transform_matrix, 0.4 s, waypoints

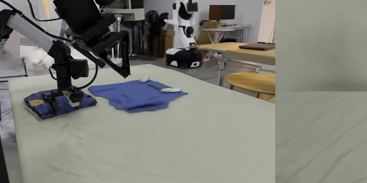R 276 -392 317, 50 1 -87, 3 -100 0, 92. L 303 160 27, -2 -4 -100, -99 -17 2, 92. Camera 103 -792 402, 48 83 -30, 87 -50 0
right matrix: 0.866 0.028 0.500 0.276 0.026 -1.000 0.011 -0.392 0.500 0.003 -0.866 0.317; gripper: 0.092
left matrix: 0.170 -0.985 -0.018 0.303 -0.985 -0.169 -0.037 0.160 0.033 0.024 -0.999 0.027; gripper: 0.092

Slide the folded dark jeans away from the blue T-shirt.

left matrix: 0.121 -0.993 -0.014 0.293 -0.993 -0.121 0.000 0.198 -0.002 0.013 -1.000 0.029
